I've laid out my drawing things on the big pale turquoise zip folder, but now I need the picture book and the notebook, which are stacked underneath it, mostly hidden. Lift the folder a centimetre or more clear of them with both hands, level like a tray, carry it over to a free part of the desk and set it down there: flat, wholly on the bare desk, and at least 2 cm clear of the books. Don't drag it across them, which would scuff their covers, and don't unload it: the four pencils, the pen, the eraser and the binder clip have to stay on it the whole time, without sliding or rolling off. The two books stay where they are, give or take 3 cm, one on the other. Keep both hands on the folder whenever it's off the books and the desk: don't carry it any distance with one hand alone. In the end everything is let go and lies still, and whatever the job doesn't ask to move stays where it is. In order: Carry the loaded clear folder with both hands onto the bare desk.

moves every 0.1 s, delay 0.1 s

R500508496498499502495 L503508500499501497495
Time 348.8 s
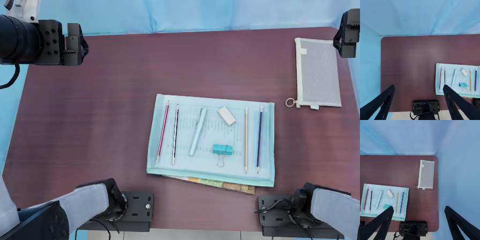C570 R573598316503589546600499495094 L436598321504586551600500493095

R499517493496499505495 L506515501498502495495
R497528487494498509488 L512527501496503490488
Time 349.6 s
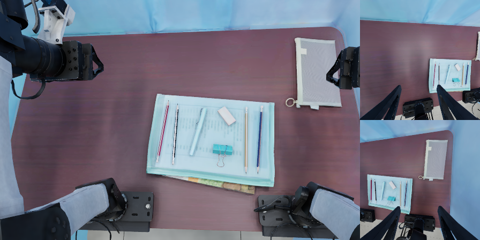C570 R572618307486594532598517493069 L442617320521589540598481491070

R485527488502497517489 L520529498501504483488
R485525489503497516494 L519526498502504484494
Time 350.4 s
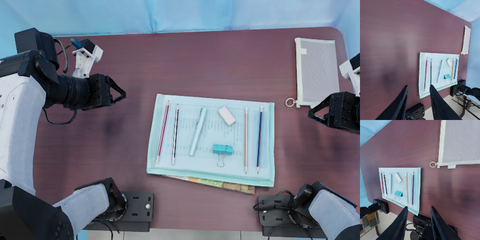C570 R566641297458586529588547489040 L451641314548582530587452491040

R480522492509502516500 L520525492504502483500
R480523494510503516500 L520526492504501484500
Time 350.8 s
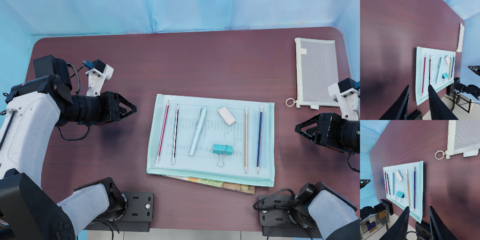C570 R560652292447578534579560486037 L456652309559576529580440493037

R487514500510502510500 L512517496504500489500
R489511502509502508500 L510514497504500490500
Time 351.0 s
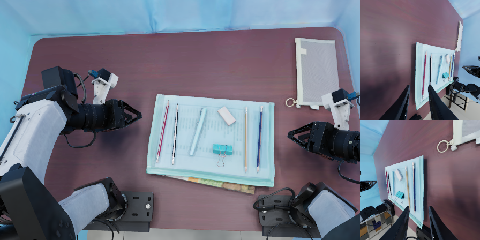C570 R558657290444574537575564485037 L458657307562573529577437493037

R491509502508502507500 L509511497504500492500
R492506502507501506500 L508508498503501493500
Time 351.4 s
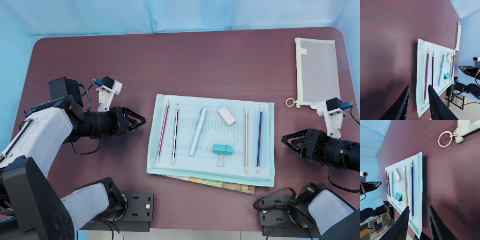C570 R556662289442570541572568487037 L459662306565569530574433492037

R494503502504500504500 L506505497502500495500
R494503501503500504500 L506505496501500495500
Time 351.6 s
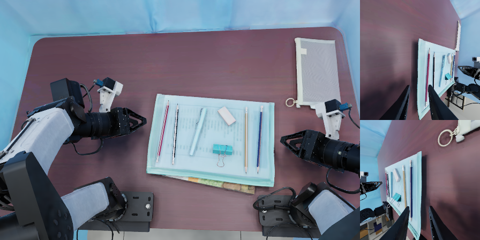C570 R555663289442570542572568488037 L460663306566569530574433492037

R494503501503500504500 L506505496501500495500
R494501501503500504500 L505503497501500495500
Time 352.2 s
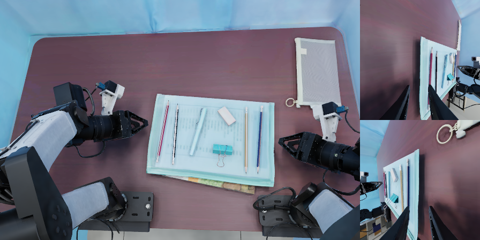C570 R555666289442569542572568488037 L460666305567568531573432491037

R495495501502500505500 L505497497500500496500
R495496500501500504500 L504497497500500496500
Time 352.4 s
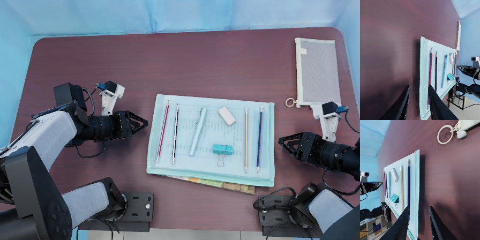C570 R555666289441568543571569489037 L460666305567567531573432491037

R496496500 L503497498
R497497499 L502498499
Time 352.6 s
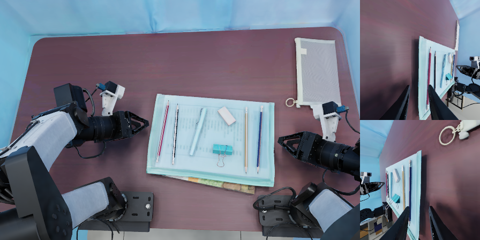C570 R554665289440567544570570489037 L461665305568566531571430491037

R498498499
hold
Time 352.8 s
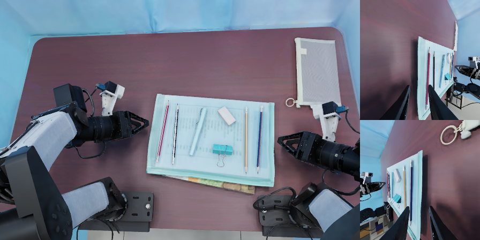C570 R554665289439566544569571489037 L461665305569565531571430491037

hold
hold
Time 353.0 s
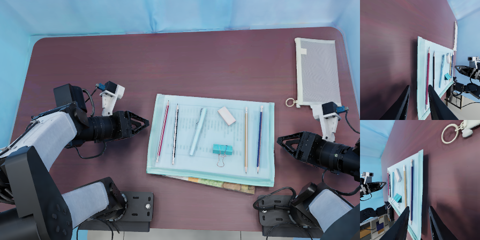C570 R554665289439566544569572489037 L461665305569565531570429491037

hold
R499507500 L502506499
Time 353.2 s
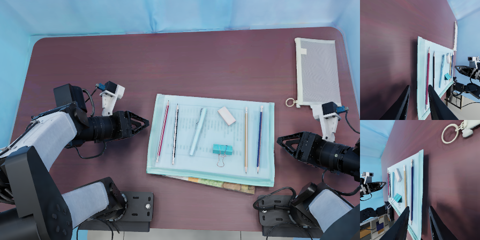C570 R554665289439566544569571489037 L461665305569565531570429491037

R497514499 L504513499
R493518499 L507516500
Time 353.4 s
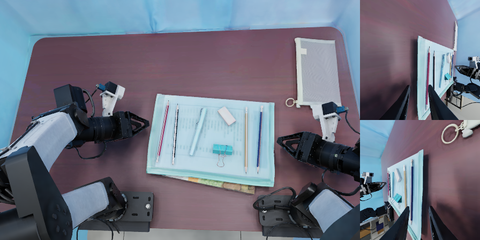C570 R554665289439566544569571489037 L461666304569565531570429491037

R491518500 L508515502
R495512503 L505510505
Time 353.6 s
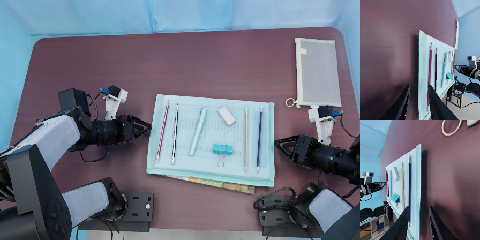C570 R552668288438566543569572489037 L463668303570565530570429491037

R497506506502502499500 L505506506
R496503507502503499500 L506504506
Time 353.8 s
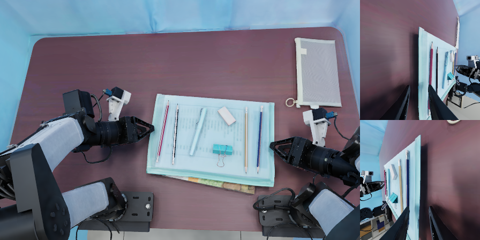C570 R550670288438566542569572489037 L464670303570565530570429490037

R493502506 L508503504
R493502505 L507502504
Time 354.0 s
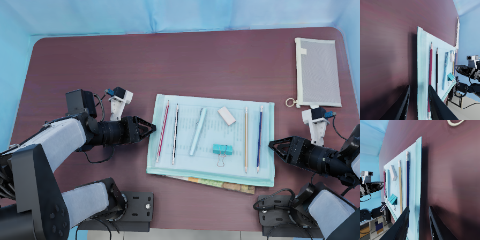C570 R549670288439566543570571490037 L465670303570565530570429490037

R493502505 L506502505
R494502505 L504502505
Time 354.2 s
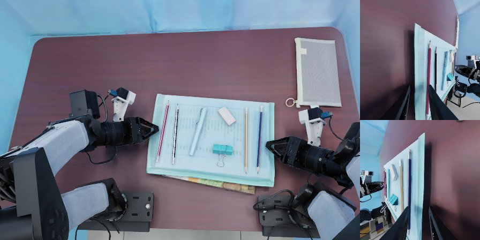C570 R548670288438566543569571490037 L467670303571564530569428490037

R496502505 L502502505500498502500
R498501505 L500502506500498503500
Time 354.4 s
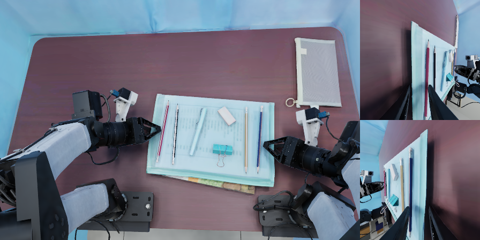C570 R546670288438566543569571489037 L468670302571564529569428490037

R500501504 L499502506500498503500
R500501503 L498502505500498503500
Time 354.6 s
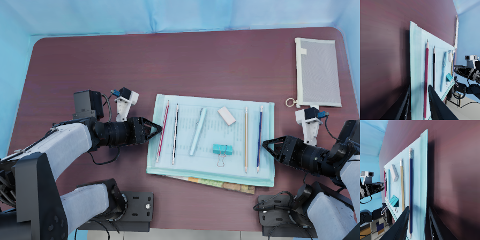C570 R546670289439566543569572488037 L469670302571564529569428490037

R501502503 L497503505500498503500
R501502503 L496503505500498503500
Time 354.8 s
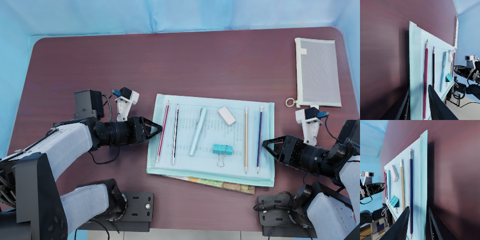C570 R546670289439566544569572488037 L469670303571564529568428491037

R501502503 L496503505500498503500
R501501503 L497502504
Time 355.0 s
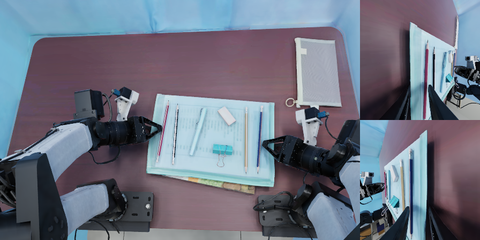C570 R546670289439566544569572488037 L469670303571564530569428491037

R500501502 L498502503
L499501502
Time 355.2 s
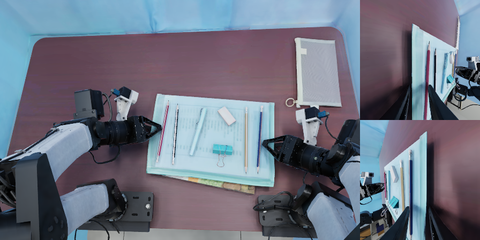C570 R546670289439566544569572488037 L469671303570565530570429492037

hold
hold
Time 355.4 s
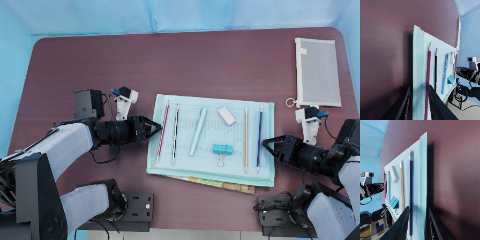C570 R546671289439566544569572488037 L468671304569566531571430492037

hold
hold
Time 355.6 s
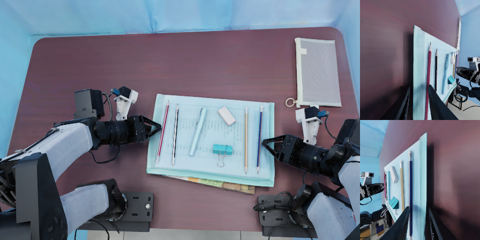C570 R546671289439566544569572488037 L468671304569566531571430492037

hold
R500501499500499500495 L500500500500500500495
R500501499500499500495 L500499500501500500495
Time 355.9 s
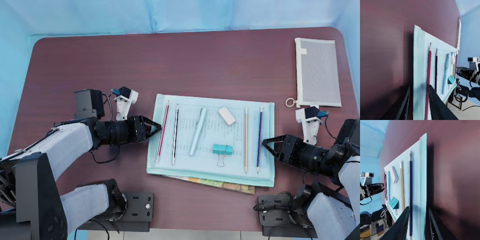C570 R546671289439566544569572488036 L468671304569566531571430492036

R500500500500499499492 L500499500501500500492
R501499501501500499492 L500499500501500500492
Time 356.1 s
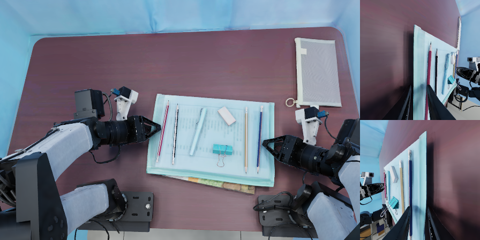C570 R546671289439566544568572487031 L468671304569566531571430492031

R501499501501500499492 L500499500501500500492
R501500501501500499492 L500499500500500500492
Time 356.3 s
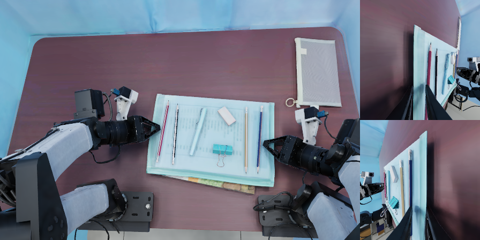C570 R546671289439566544569572488025 L468671304569566531571430492025

R501500500500500500492 L500499500500500500492
R501500500500500500492 L500499500500500500492
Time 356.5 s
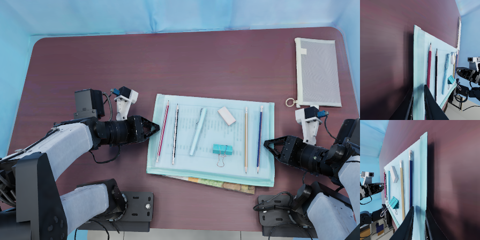C570 R546671289439566544569572488019 L468671304569566531571430492019

R501500500500500500492 L501499500500500499492
R499499500500500500494 L501498500500501499493
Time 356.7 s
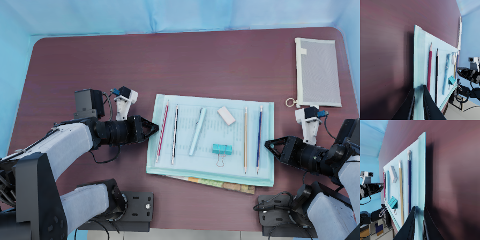C570 R546671289439566544569571488015 L468671304568566531571430492016

R499499500500500501495 L501499500500501499495
R500499500500500501495 L501499500500501499495
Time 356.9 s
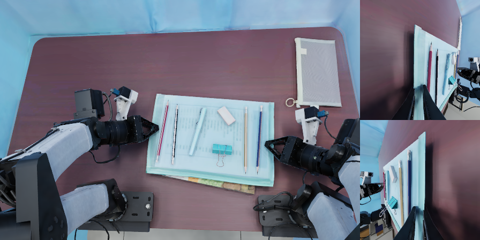C570 R546671289439566544569571488014 L468671304568566531571430492016

R499496500500500501506 L502496499500501499506
R497493500 L503492499
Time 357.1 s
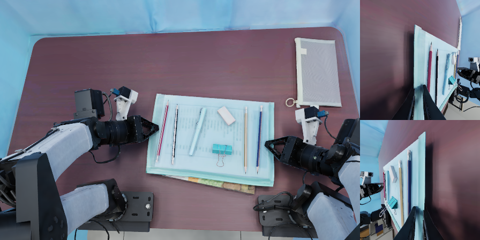C570 R546671289439566544569571488014 L468671304568566531571430492016

R497489500 L503489500
R499486501 L503486500
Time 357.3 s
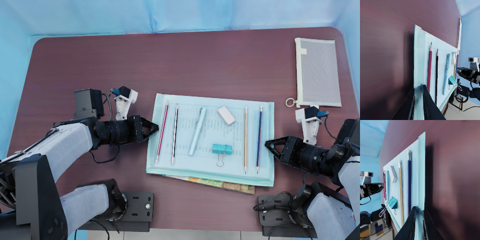C570 R546670289440566545569571489014 L468670304568566531571430492016

R499490500 L503490498
R498494499 L503494498
